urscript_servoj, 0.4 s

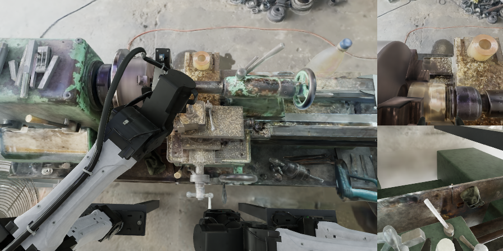R joints 89 84 54 -42 10 -91, 35 1 1016, 17 33 -93, 0 94 33, 17. L joints -39 87 83 -45 -28 -27, 365 122 1192, 76 1 -64, 0 -100 -1, 24. Camera 102 52 1722, 28 2 -96, 2 -100 -2
servoj([1.5565, 1.4585, 0.9459, -0.7272, 0.1770, -1.5798]) # right
rq_move(208) # right
servoj([-0.6772, 1.5184, 1.4573, -0.7779, -0.4974, -0.4741]) # left
rq_move(189) # left

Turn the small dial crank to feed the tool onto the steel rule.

servoj([1.5531, 1.4481, 0.8430, -0.7034, 0.1756, -1.5828]) # right
rq_move(211) # right
rq_move(200) # left
